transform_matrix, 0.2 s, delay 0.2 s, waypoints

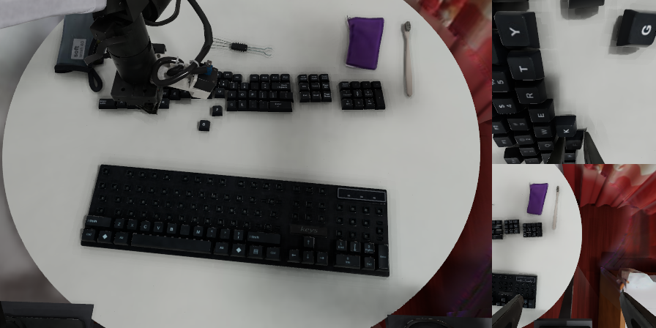R 280 -354 295, 45 2 -89, -1 -100 -3, 92. L 371 165 16, -2 2 -100, -100 1 2, 16. Camera 26 -13 535, 42 3 -91, 3 -100 -2
right matrix: 0.891 -0.007 0.455 0.280 -0.019 -1.000 0.022 -0.354 0.455 -0.028 -0.890 0.295; gripper: 0.092
left matrix: -0.013 -1.000 -0.020 0.371 -1.000 0.013 0.018 0.165 -0.017 0.020 -1.000 0.016; gripper: 0.016

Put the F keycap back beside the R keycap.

right matrix: 0.890 -0.006 0.456 0.280 -0.018 -1.000 0.022 -0.354 0.455 -0.027 -0.890 0.296
left matrix: -0.017 -1.000 -0.016 0.381 -1.000 0.016 0.017 0.165 -0.016 0.016 -1.000 0.046; gripper: 0.013
